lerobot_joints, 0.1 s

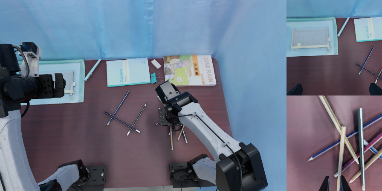R joints 25 80 50 -58 1 24, 203 -138 64, 3 0 -100, 2 -100 0, 18. L joints 12 76 99 -84 7 10, 273 268 313, 50 -1 -87, -1 -100 1, 95. Camera 15 -13 867, 35 -2 -93, -4 -100 1
{"right_j1.pos": 25.1, "right_j2.pos": 79.6, "right_j3.pos": 49.7, "right_j4.pos": -58.3, "right_j5.pos": 0.7, "right_j6.pos": 23.6, "right_grip.pos": 19, "left_j1.pos": 12.2, "left_j2.pos": 75.6, "left_j3.pos": 98.5, "left_j4.pos": -83.8, "left_j5.pos": 7.2, "left_j6.pos": 10.3, "left_grip.pos": 100}

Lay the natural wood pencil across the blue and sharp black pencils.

{"right_j1.pos": 21.9, "right_j2.pos": 78.5, "right_j3.pos": 45.8, "right_j4.pos": -53.7, "right_j5.pos": 1.7, "right_j6.pos": 24.4, "right_grip.pos": 19, "left_j1.pos": 12.2, "left_j2.pos": 75.6, "left_j3.pos": 98.5, "left_j4.pos": -83.8, "left_j5.pos": 7.2, "left_j6.pos": 10.3, "left_grip.pos": 100}
